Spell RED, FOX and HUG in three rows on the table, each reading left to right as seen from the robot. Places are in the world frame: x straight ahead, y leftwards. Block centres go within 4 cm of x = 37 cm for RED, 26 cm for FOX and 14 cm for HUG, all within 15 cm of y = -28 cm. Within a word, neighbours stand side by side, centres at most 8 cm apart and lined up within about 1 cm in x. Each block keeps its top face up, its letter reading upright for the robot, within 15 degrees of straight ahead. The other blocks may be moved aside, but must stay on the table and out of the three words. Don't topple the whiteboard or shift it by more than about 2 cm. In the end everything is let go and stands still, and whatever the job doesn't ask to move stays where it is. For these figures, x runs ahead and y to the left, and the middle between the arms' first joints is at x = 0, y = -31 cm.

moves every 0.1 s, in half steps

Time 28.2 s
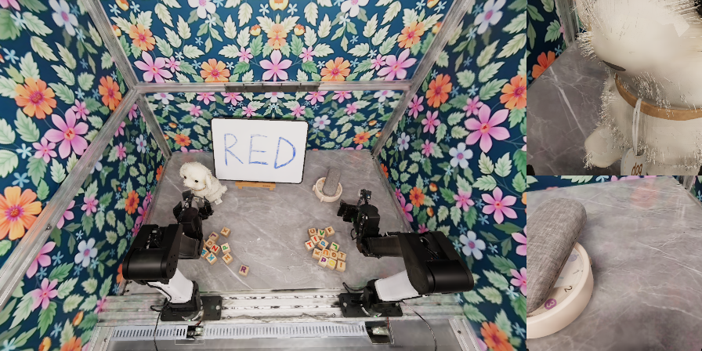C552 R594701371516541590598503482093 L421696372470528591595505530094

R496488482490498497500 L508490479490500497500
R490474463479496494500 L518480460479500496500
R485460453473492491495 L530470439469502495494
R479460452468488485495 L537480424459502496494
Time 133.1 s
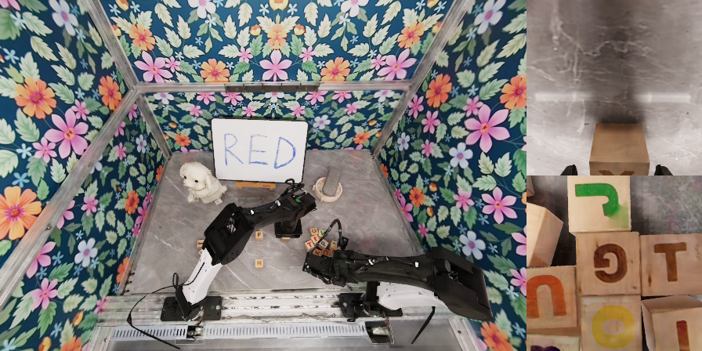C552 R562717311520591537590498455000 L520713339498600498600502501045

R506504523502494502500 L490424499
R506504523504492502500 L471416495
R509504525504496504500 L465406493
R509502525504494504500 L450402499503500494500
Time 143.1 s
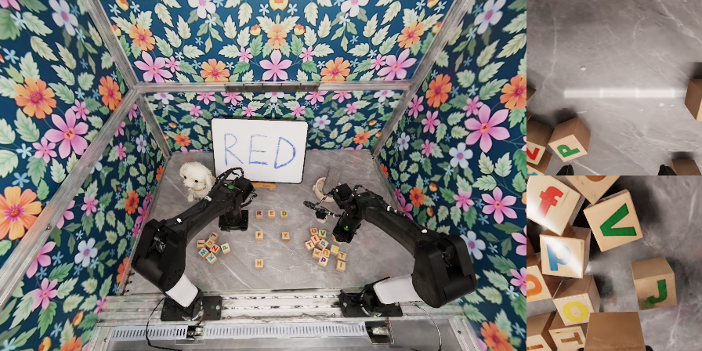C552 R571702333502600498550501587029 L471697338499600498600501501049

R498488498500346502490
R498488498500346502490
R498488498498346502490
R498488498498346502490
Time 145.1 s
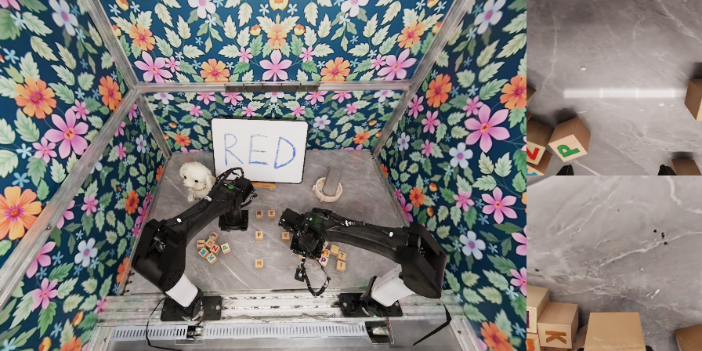C552 R533702317502600500404502529029 L471697338499600498600501501049

R444502482498476504490
R448508485498478504490
R452512487498478504490
R452518487498476504490
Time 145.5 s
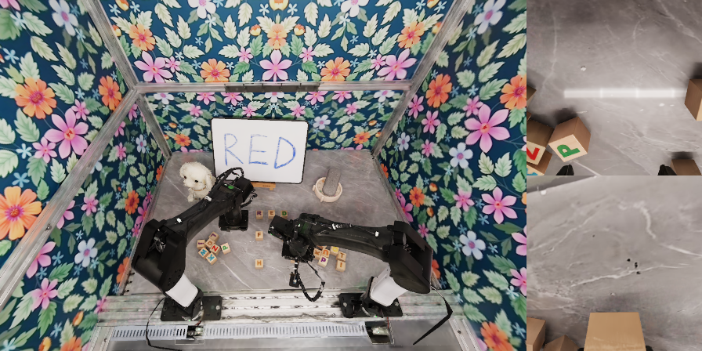C552 R526705315502600500402502519029 L471697338499600498600501501049

R456524486498476504490
R467524491500480504490
R475526492498480502490
R485526493498484502490
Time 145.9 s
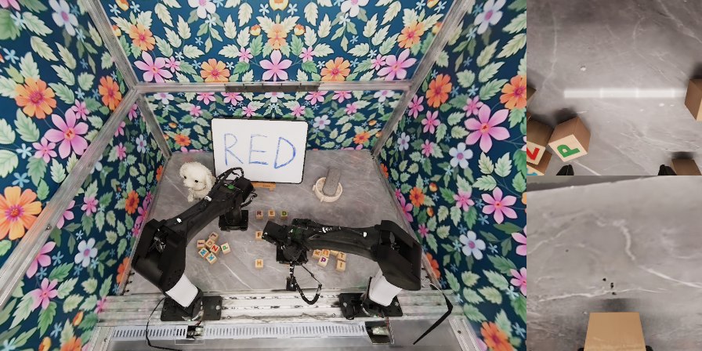C552 R521709313500600501400500507029 L471697338499600498600501501049

R495526492498486500490
R499520492498490498490
R499518494496492498490
R499518494496496498490
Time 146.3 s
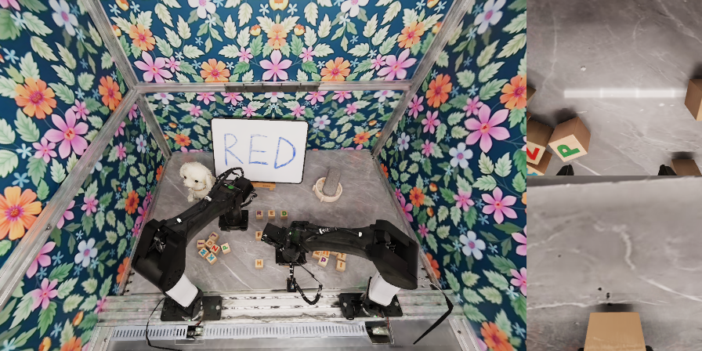C552 R520712313500600502400500502029 L471697338499600498600501501049

R501516492
R507516493
R508516495496502496490
R510514497495502494490
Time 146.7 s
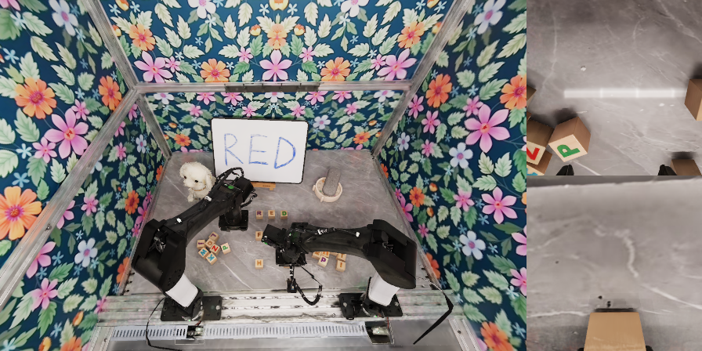C552 R520715313500600501400500501029 L471697338499600498600501501049

R508510497496502496490
R508506497
R506504495
R506502495
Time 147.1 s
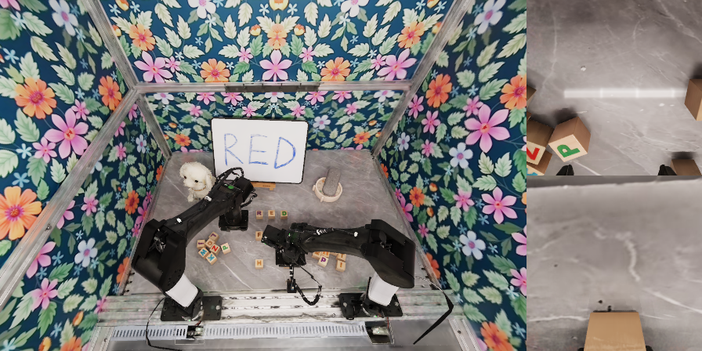C552 R520715313500600501400500501029 L471697338499600498600501501049

R506502495
R506502495
R505502493
R505502493
R505502493
R506500495
R504500496
R502500496
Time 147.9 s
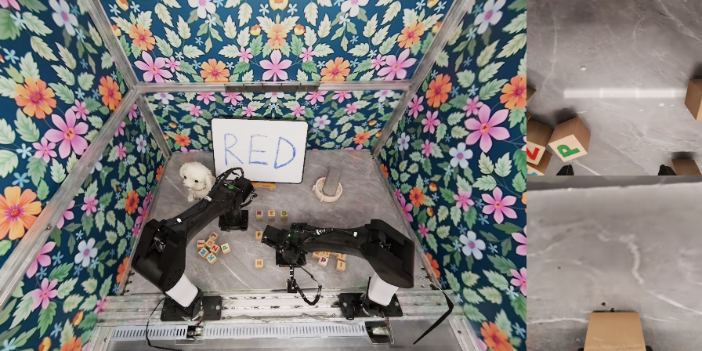C552 R521716313501600501400501501029 L471697338499600498600501501049

hold
hold
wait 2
R500500500498500500518
R500500500498500500518
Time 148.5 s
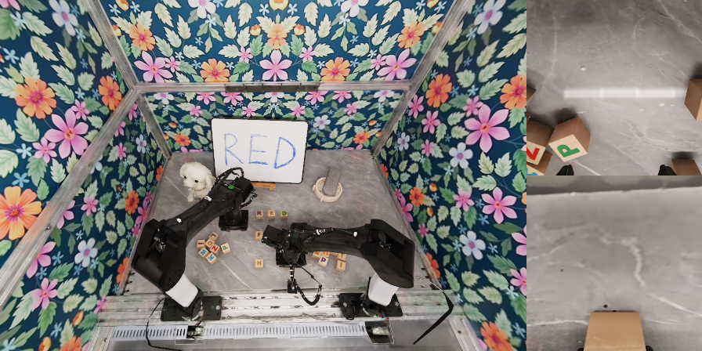C552 R521716312501600499400501502037 L471697338499600498600501501049

R500500500500500500516
R496498502
R494496503
R494496503
R494464505
R496432504
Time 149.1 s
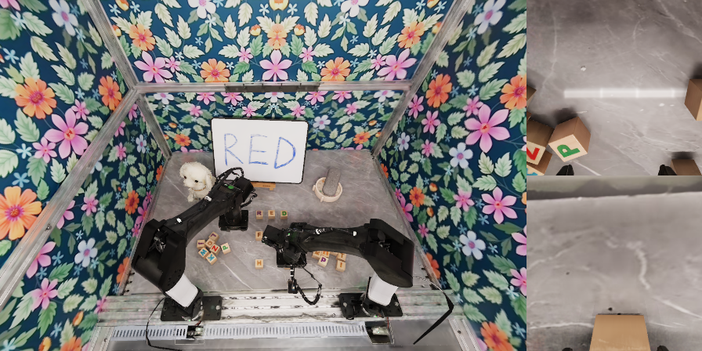C552 R522715312503600498400503502045 L471697338499600498600501501049

R499426506502514502500
R504432504502528502500
R516450500502542500500
R524462502500552500500
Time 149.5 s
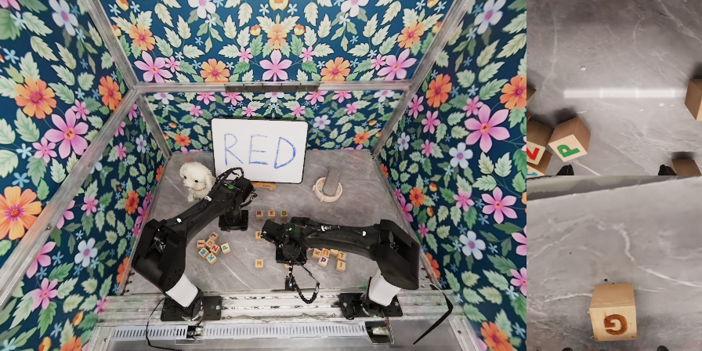C552 R521707312502600499401502510045 L471697338499600498600501501049

R527466507502556500500
R525466512502560504500
R527470511502560504500
R529474509502560502500
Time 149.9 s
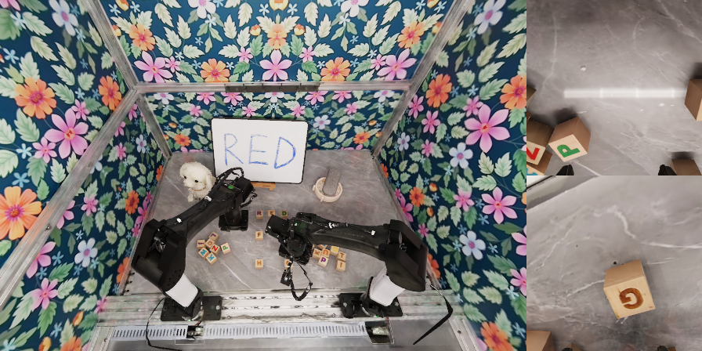C552 R525704314502600499408503540045 L471697338499600498600501501049

R533480507502560502500
R535486505502558500500
R537490504502558500500
R535488507502558502500
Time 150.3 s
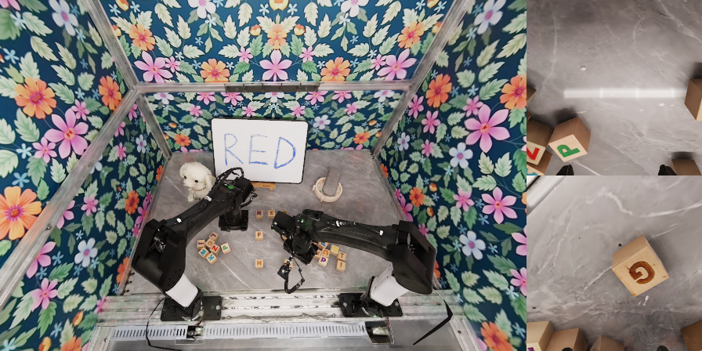C552 R530702316503600498422503563045 L471697338499600498600501501049

R535490509502560502500
R533490509502560502500
R531490509502560504500
R531492507502558504500
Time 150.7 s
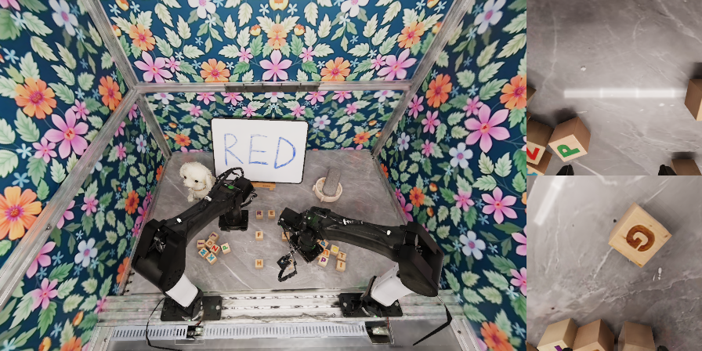C552 R535702317503600498443504582045 L471697338499600498600501501049

R533492507504558504500
R531492507504558504500
R529494509502558504500
R529494509502560502500
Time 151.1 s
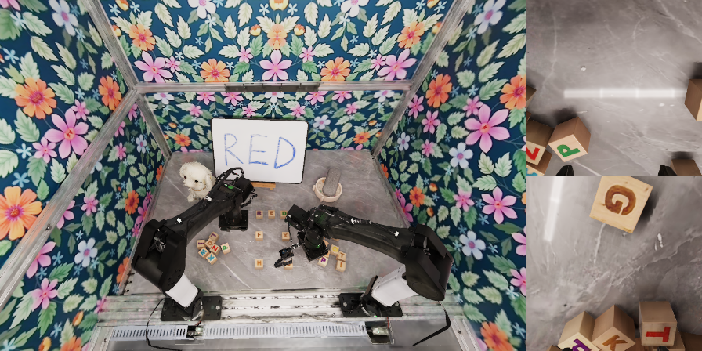C552 R540702319503600498468503595045 L471697338499600498600501501049

R529496509502560502500
R529496507504558504500
R529496507504558504500
R527494507504558504500
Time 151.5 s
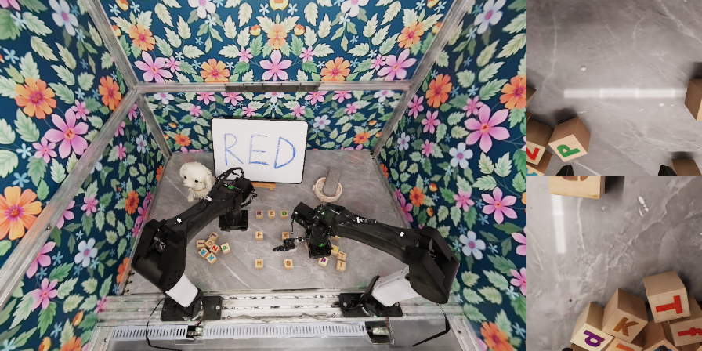C552 R544702320503600497492503600045 L471697338499600498600501501049

R523496510504556504500
R523498508504550504500
R517498506504540504500
R515498507505536506500
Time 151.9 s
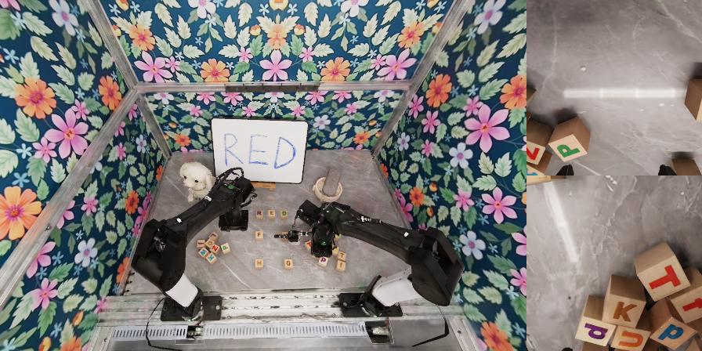C552 R548703321504600497519503598045 L471697338499600498600501501049

R513498507507536505500
R511498507507530505500
R505502506507528505500
R501504506507528505500
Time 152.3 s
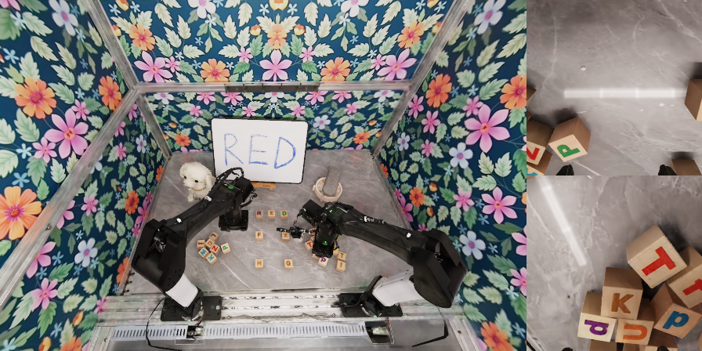C552 R550703321504600496531503595045 L471697338499600498600501501049

R498504504507522505500
R497500506507516505500
R495496509507510507500
R495496509507506507500
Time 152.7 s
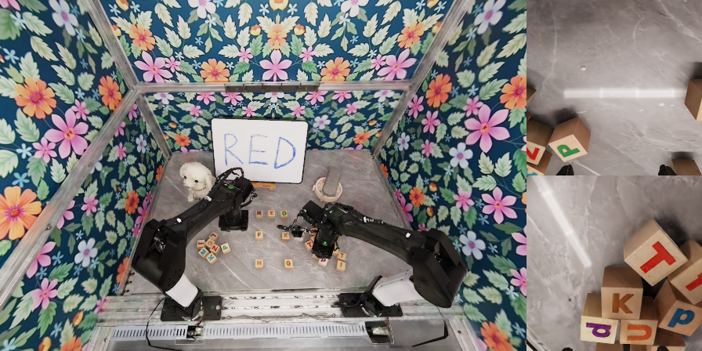C552 R551704321504600496538503592045 L471697338499600498600501501049

R495496509507504505500
R495496507507502505500
R495496507507502505500
R496496504504502504500
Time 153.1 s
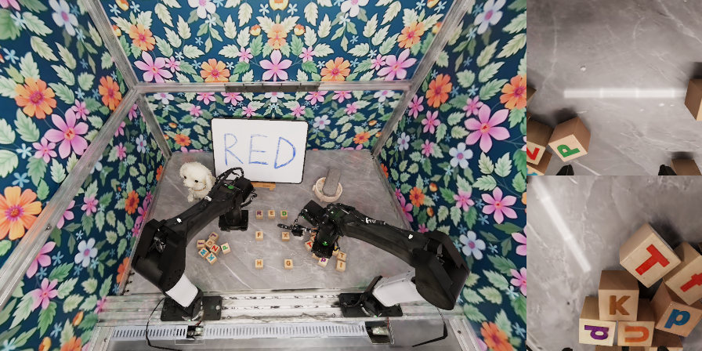C552 R550704321502600498540501592045 L471697338499600498600501501049

R498498502
hold
hold
hold
R498510502500498500492
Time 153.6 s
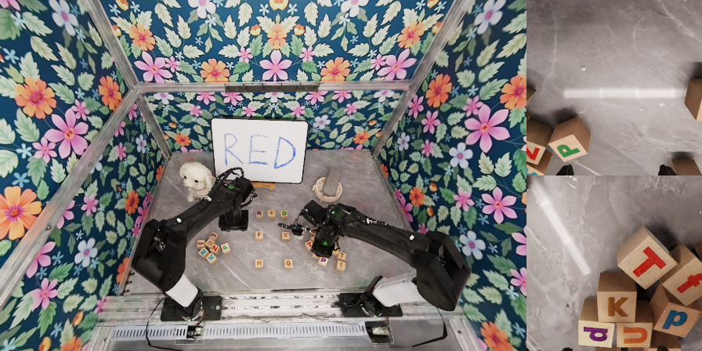C552 R550703322501600499540501592044 L471697338499600498600501501049

R496518504502498502492
R496518504502498502495
R496520504
R496518504
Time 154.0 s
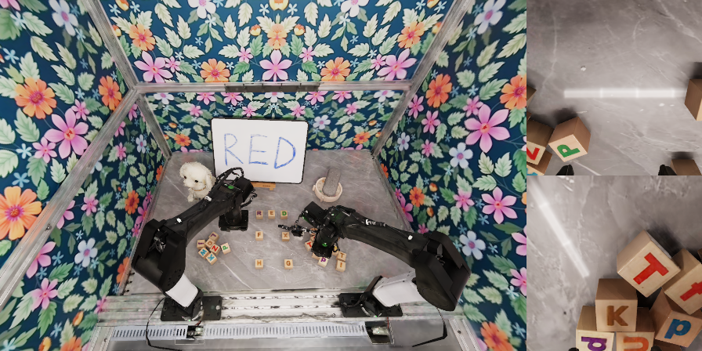C552 R550706322500600500540500592038 L471697338499600498600501501050

R498516504
R498518502
R498520502
R500520502
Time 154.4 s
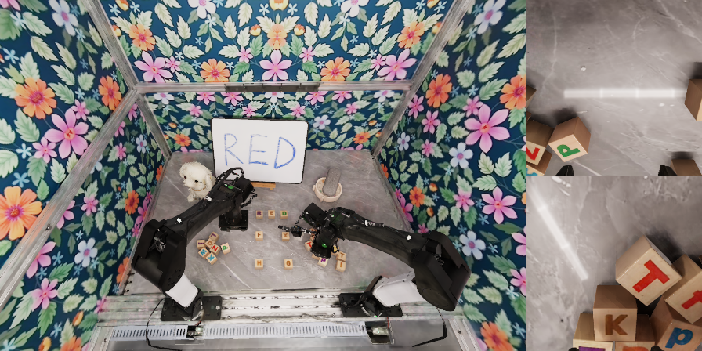C552 R550707322499600501540500592038 L471697338499600498600501501050

R502520500496500496500
R504522498495498494500
R504518498495498494500
R504514498
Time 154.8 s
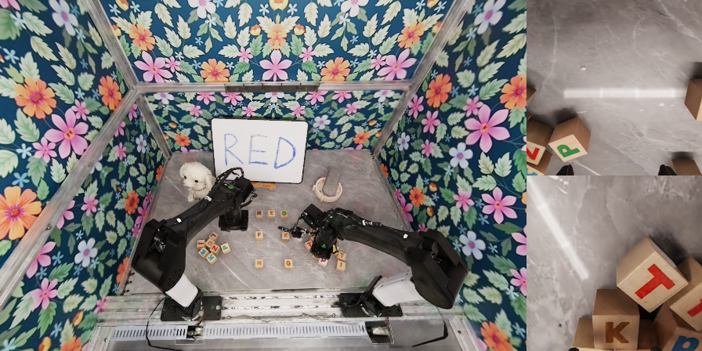C552 R550709322500600500540500592038 L471697338499600498600501501050

R502510500
R502510500
R502510500
R502508500
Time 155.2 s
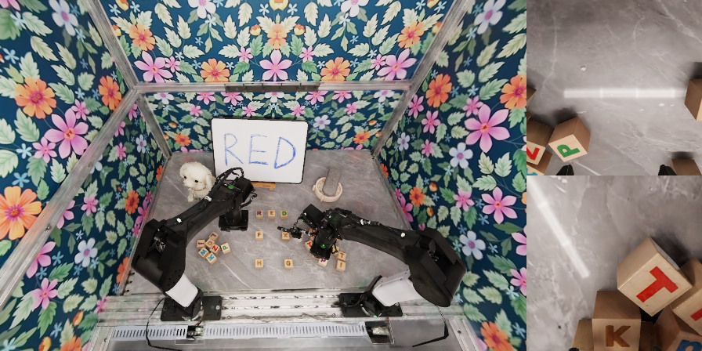C552 R550710322501600499540501592038 L471697338499600498600501501050

hold
hold
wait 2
R498510504502500502500
R497518506
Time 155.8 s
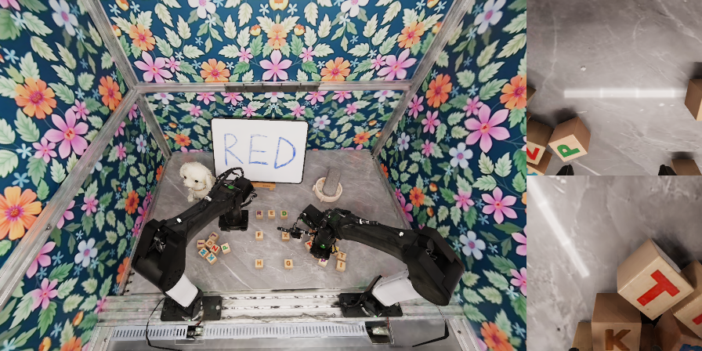C552 R550711322501600499540501592038 L471697338499600498600501501050

R498526504
R498526502
R500524502
R498520504
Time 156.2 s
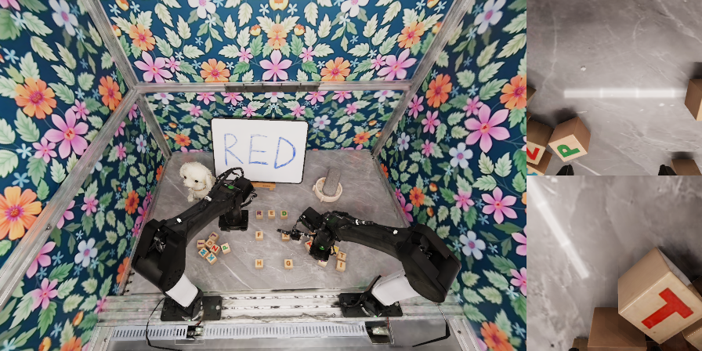C552 R550715322501600499540501592038 L471697338499600498600501501050

R500518502
R502518500500500500500
R502512500500500498462
R502508500500500498462
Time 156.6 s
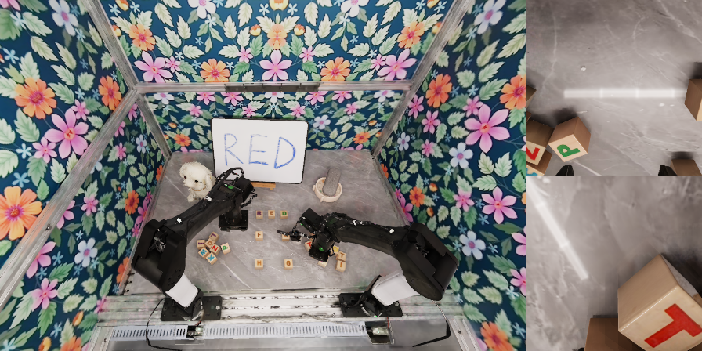C552 R550717322501600499540501592028 L471697338499600498600501501050

R502498500500500500473
R502498500500500500473
R502498500500500500473
R502474500
R502450500
R502420500
R498396504
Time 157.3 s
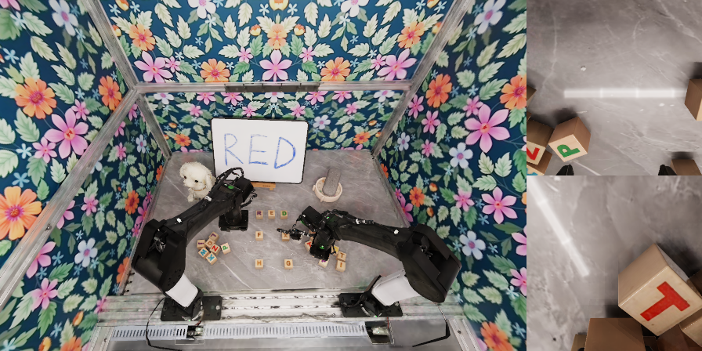C552 R550711322501600499540501592028 L471697338499600498600501501050

R513410527
R531432545
R541458550496502496490
R540474558496498496490
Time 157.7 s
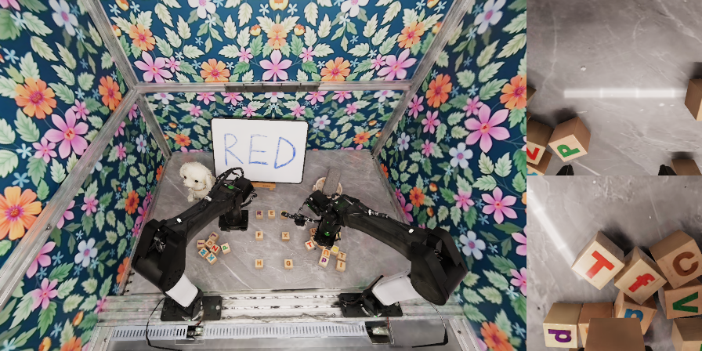C552 R552702329500600501543500590028 L471697338499600498600501501050

R535486565496496496490
R536490573496494498490
R523490552498494500490
R522494554500492500490
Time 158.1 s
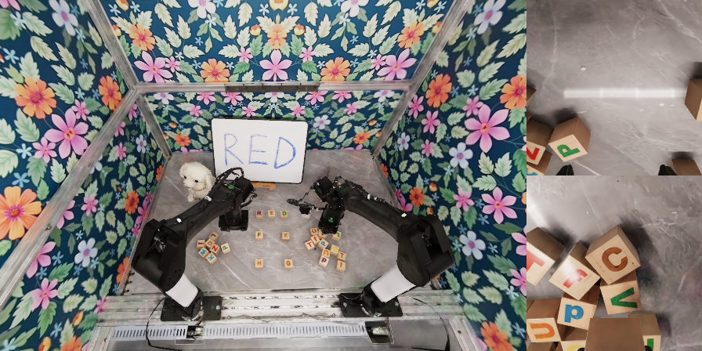C552 R558701341501600498544501590028 L471697338499600498600501501050

R522498558502492500490
R518498555502494502490
R518506555
R515512553504496502490
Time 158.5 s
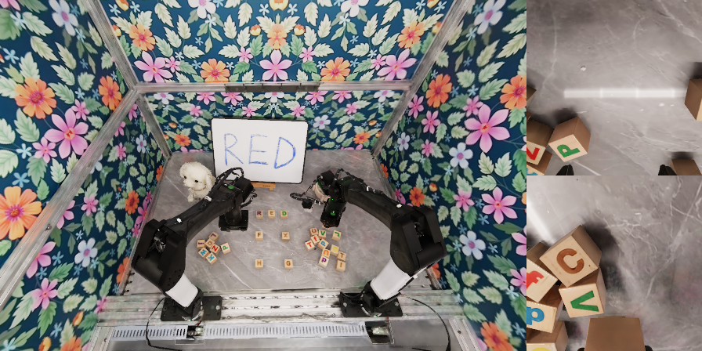C552 R562703348501600498542502591028 L471697338499600498600501501050

R509522549504496502490
R506530542504496502490
R501530526506496501490
R500528518506498501490
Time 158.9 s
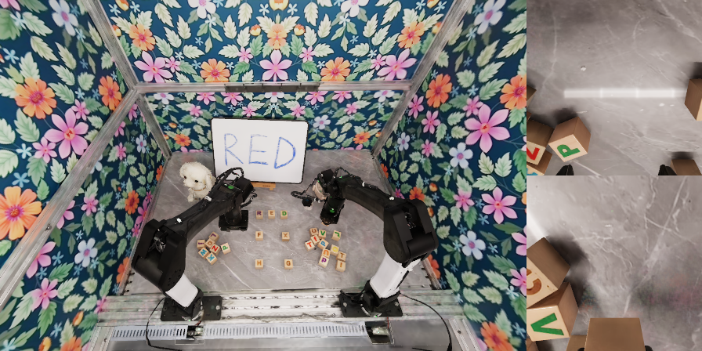C552 R563708353501600498541501591028 L471697338499600498600501501050

R501528508
R502530504
R502522504
R502518504
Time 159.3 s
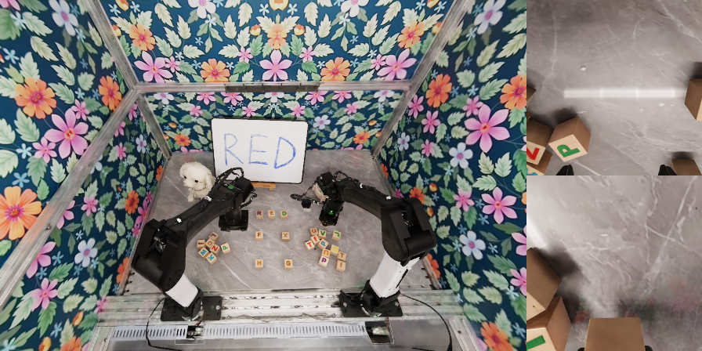C552 R563711354500600499541501591028 L471697338499600498600501501050

R502518504
R504516500
R502518496498500498490
R499518494496498498490
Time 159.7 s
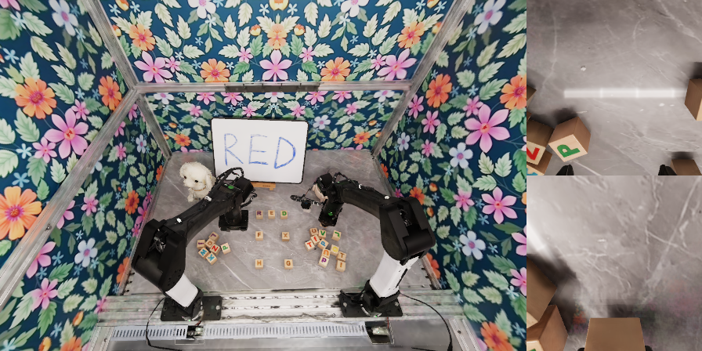C552 R563713354500600500541500591028 L471697338499600498600501501050

R499516494
R499512494
R502506496
R500504498
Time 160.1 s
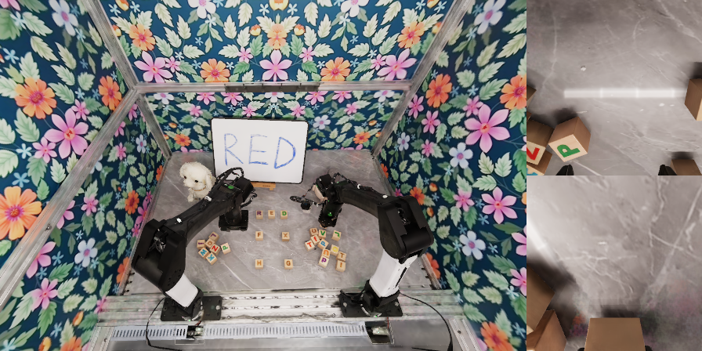C552 R563715354501600499541501591028 L471697338499600498600501501050

R500504496
R500504496
R502502496
R502502496
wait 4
R500500500500500500516 L486500501
R500500500500500500516 L472500501
R500500500500500500514 L462500502
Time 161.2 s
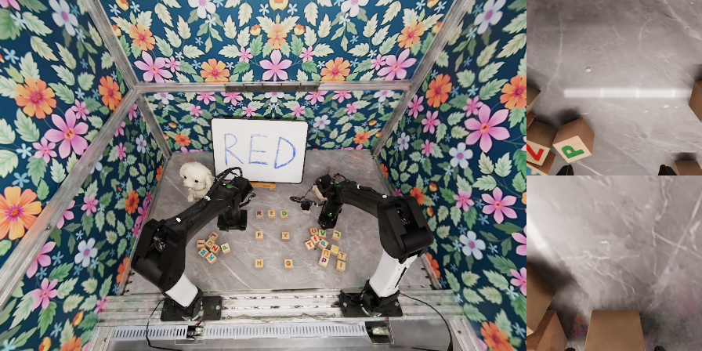C552 R563715353501600498541501591042 L469697339499600498600501502050

L458500500
R500470500 L466496499
R500440500 L472494499
R500432502 L482494498
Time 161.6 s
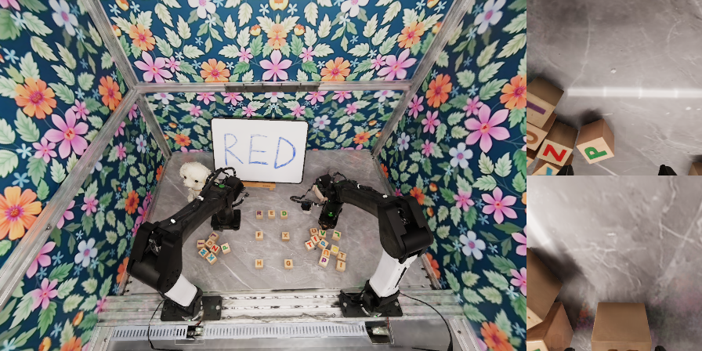C552 R563713353501600496541503591042 L463698339499600497600501503050

R496428502506486501500 L482496498
R497434494508470501500 L480498498
R496442480508458499500 L481498496
R492446477510450499500 L486496497
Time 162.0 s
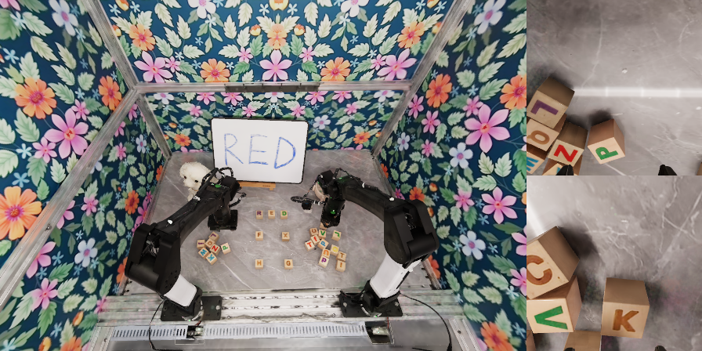C552 R563707352502600498529501596042 L461698339499600497600501502050

R489454469510446497500 L492496497
R492464461510444497500 L494496499
R494474456508444495505 L496496498
R496476458508444495505 L496496498
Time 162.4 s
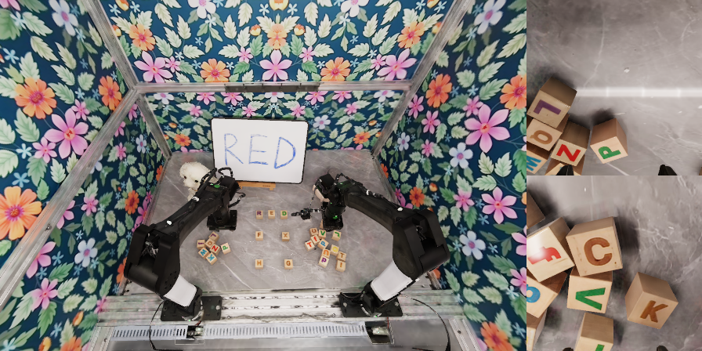C552 R562704346504600501502499600045 L460697338499600497600501502050

R494478462510444495500 L496496498
R492480463510442495500 L496496498
R492480463510442495500 L498496498
R491482467510444495500
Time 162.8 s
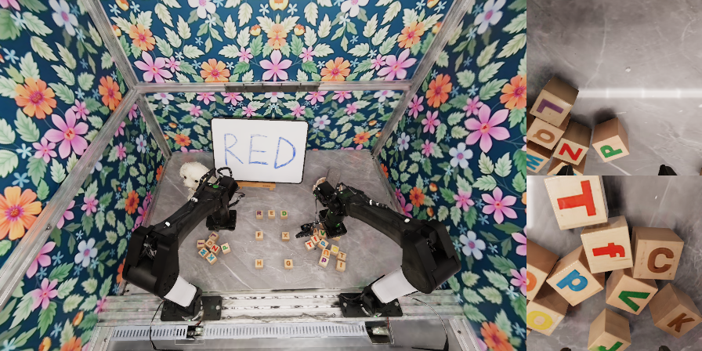C552 R561703338506600504474498597046 L460697338499600498600501501050

R491482467512444495500
R491484467512444495500
R491486467510444495505
R491486469510446495505
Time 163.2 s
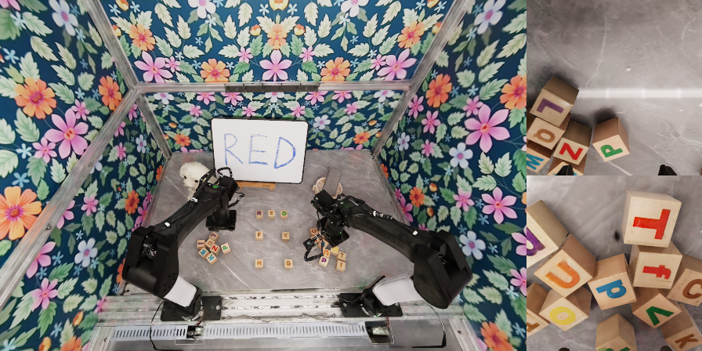C552 R560702332508599508448497585050 L460697338499600498600501501050

R491488469510446495500
R491488467509446493500
R493488471509448493500
R493490473507452493500
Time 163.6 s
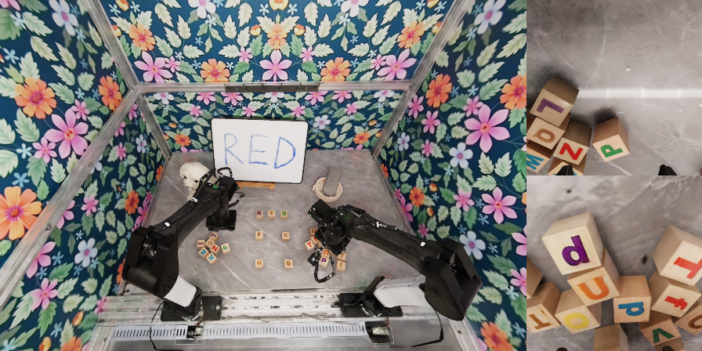C552 R558702326509599512427498568051 L460697338499600498600501501050

R498492482506468495500
R498492484506472497500
R499492486506474497500
R497492486506476497500
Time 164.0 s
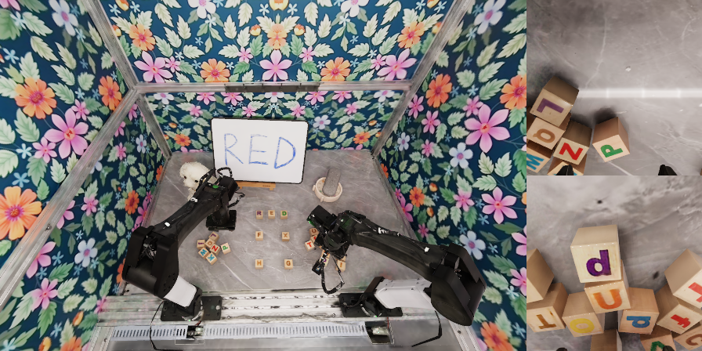C552 R558703323509599513418500558051 L460697338499600498600501501050

R495492488506476497500
R497494488506476497500
R497494490506482499500
R499494492506482499500
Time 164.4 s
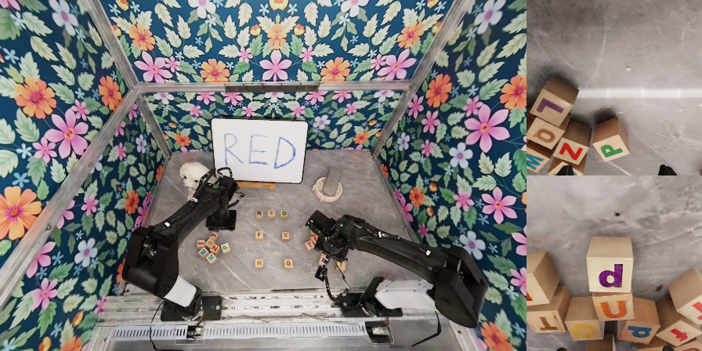C552 R557703321510598515412502548051 L460697338499600498600501501050

R502498496506482499500
R502496498506486499500
R500494500506492501500
R496490504506496503500
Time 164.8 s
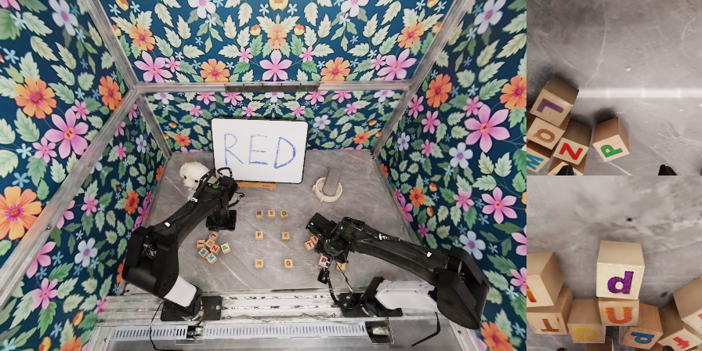C552 R558704320511598516409503542051 L460697338499600498600501501050

R496490504504498504500
R496490502
R498490502
R498490502
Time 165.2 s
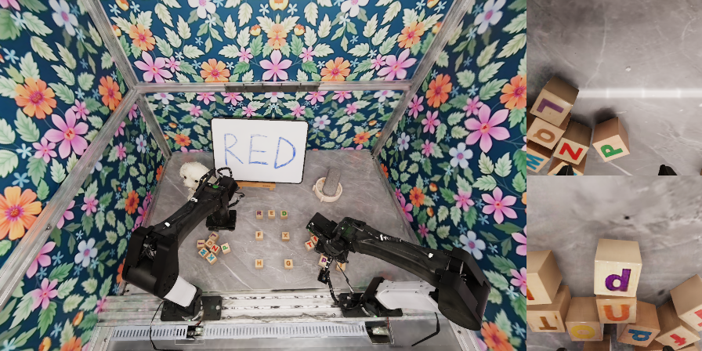C552 R558704320510598517409502542051 L460697338499600498600501501050

R498494502
hold
hold
hold
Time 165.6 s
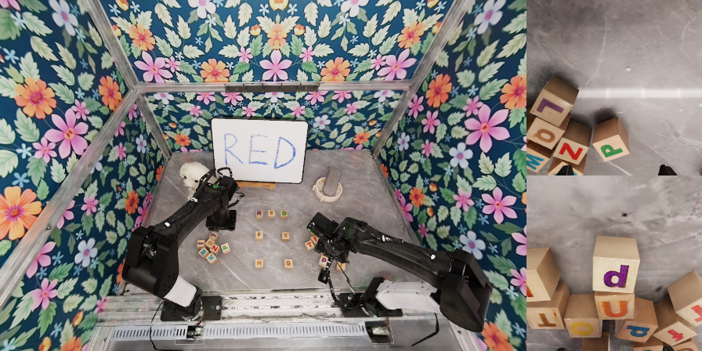C552 R558703320509598518409501542051 L460697338499600498600501501050

R496508504502500500486
R497518506502500502486
R497518506502500502492
R500524504
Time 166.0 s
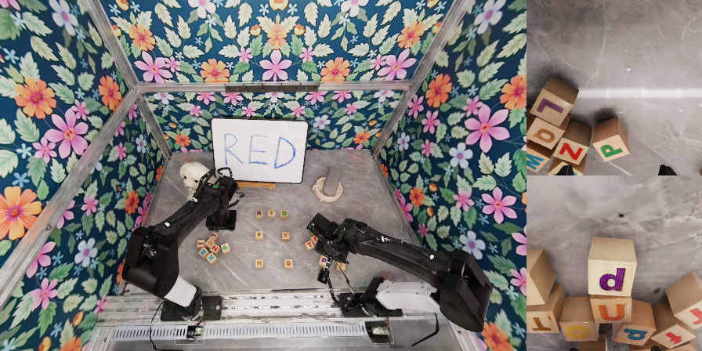C552 R557704320508598519409500541038 L460697338499600498600501501050

R501524506
R502522504
R504522504
R504522504
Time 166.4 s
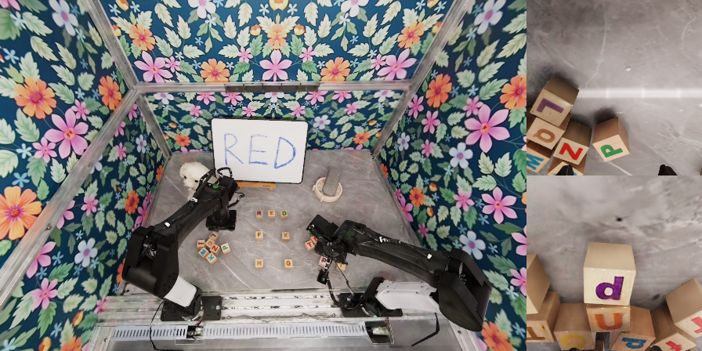C552 R557706321507598520409499540038 L460697338499600498600501501050

R504520504
R504522502498502496500
R504524500
R506520499
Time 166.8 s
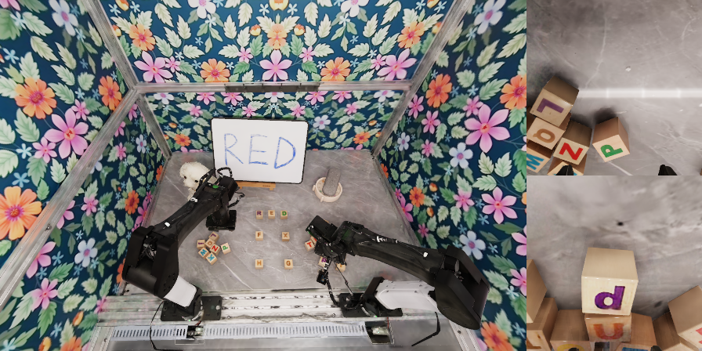C552 R557709321508598519408500540038 L460697338499600498600501501050

R506516499
R504510502
R504510500
R504510500
